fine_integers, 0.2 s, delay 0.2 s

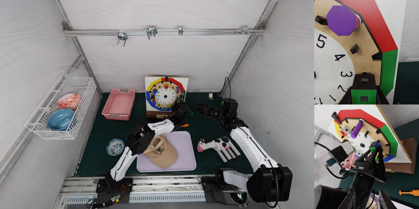R 361 -190 275, 69 64 -34, 24 -64 -73, 35. L 486 -100 198, 99 -6 -11, -6 -100 -2, 25. Camera -121 64 881, 64 -1 -77, -2 -100 0
36051,-18999,27482,-20477,1442,-9836,3465,48569,-10042,19766,23179,-894,20737,2539

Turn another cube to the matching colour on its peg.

36053,-18998,27467,-20478,1442,-9835,3458,49644,-10128,19506,23207,-960,20755,1504
